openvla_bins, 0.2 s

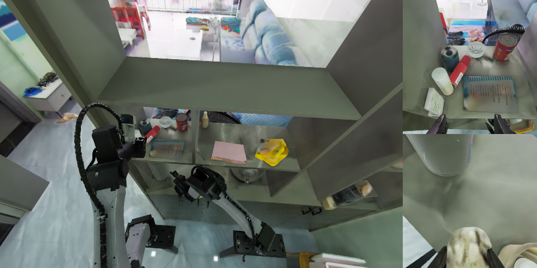R -139 322 1057, -41 4 91, 77 -52 37, 37. L -238 20 625, 3 -34 94, 100 5 -1, 47. Camera 1127, 3 -62 -79

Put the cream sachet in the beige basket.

151 125 127 128 137 142 56 128 128 128 128 128 128 129
